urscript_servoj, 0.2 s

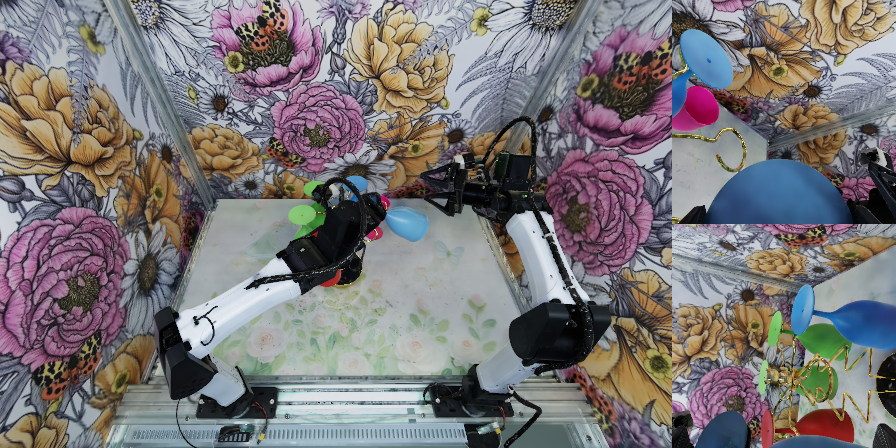R joints -4 93 99 -38 -61 44, 414 -187 387, 48 84 -25, 13 -35 -93, 92. L joints -54 88 90 -18 -30 -68, 337 -24 396, 90 -38 -23, -2 -54 84, 73. Camera -128 50 878, 65 0 -76, 0 -100 0
servoj([-0.0734, 1.6312, 1.7259, -0.6595, -1.0573, 0.7748]) # right
rq_move(3) # right
servoj([-0.9454, 1.5320, 1.5710, -0.3155, -0.5263, -1.1847]) # left
rq_move(55) # left

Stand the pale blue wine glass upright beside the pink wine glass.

servoj([-0.0982, 1.4719, 1.5963, -0.5434, -1.1120, 0.9861]) # right
rq_move(0) # right
servoj([-0.9110, 1.4408, 1.4697, -0.2057, -0.4705, -1.2977]) # left
rq_move(166) # left
